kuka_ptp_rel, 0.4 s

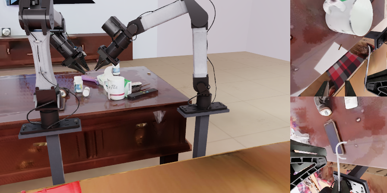R joints 64 96 73 -23 -4 90, 191 112 169, 24 66 -71, -30 -65 -70, 6. L joints -9 87 68 -73 40 11, 228 161 156, -14 -63 -76, -28 -71 64, 22. Camera -889 218 424, 90 -27 -34, -29 -96 0

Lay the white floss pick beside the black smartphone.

R: PTP_REL {A1 0.31, A2 1.86, A3 0.15, A4 3.02, A5 -0.35, A6 -0.93}
R: GRIP(0.7)
L: PTP_REL {A1 0.81, A2 2.54, A3 2.24, A4 -1.66, A5 0.59, A6 0.16}
L: GRIP(22.6)
